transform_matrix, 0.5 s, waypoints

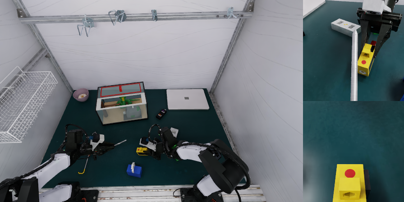R 214 -30 55, 12 80 -59, 99 -16 -1, 26. L 211 144 128, 22 -94 -25, -97 -22 -2, 16. Camera -129 -75 856, 67 0 -74, -2 -100 -2
right matrix: 0.107 0.986 0.125 0.214 0.577 -0.164 0.800 -0.030 0.810 -0.014 -0.587 0.055; gripper: 0.026
left matrix: 0.037 -0.975 0.221 0.211 -0.251 -0.223 -0.942 0.144 0.967 -0.021 -0.253 0.128; gripper: 0.016

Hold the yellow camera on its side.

right matrix: 0.208 0.974 0.087 0.210 0.822 -0.222 0.525 -0.036 0.531 -0.038 -0.847 0.066; gripper: 0.000
left matrix: 0.067 -0.970 0.233 0.214 -0.251 -0.242 -0.937 0.146 0.966 0.004 -0.260 0.125; gripper: 0.000
